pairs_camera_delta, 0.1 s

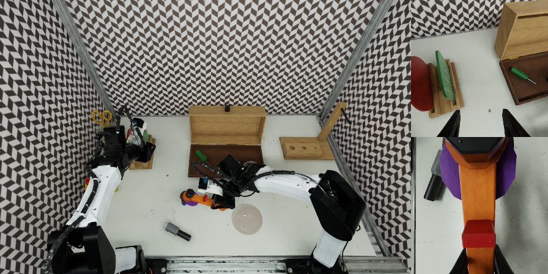R 32 254 835, -54 61 57, 8 -64 76, 26. L -223 36 837, 26 -16 95, 96 16 -24, 50. Camera 879, -2 -63 -77

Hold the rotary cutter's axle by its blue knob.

R: position x=+13 y=-70 z=-59 rotation rx=-3.8 ry=-18.3 rz=+8.7 grip=-26 | L: position x=+45 y=+1 z=-53 rotation rx=+14.7 ry=+15.6 rz=+8.0 grip=+1
